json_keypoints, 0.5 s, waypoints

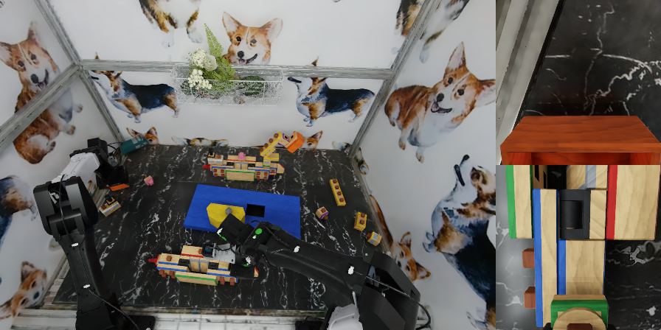R 163 -26 91, 3 28 -96, 100 -6 1, 30. L 494 494 26, 24 10 -97, 39 -92 0, 64. Camera -49 -51 803, 65 0 -76, 2 -100 2
{"right": {"points": [159.8, -59.1, 206.6, 137.8, -24.1, 91.2, 187.9, -27.3, 91.6]}, "left": {"points": [465.7, 481.8, 142.4, 510.5, 455.0, 26.6, 477.8, 532.0, 26.3]}}

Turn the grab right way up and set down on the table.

{"right": {"points": [162.4, -59.6, 201.9, 154.1, -26.5, 86.4, 174.1, -28.0, 86.3]}, "left": {"points": [465.5, 481.9, 142.3, 502.5, 473.7, 26.4, 485.7, 513.3, 26.2]}}
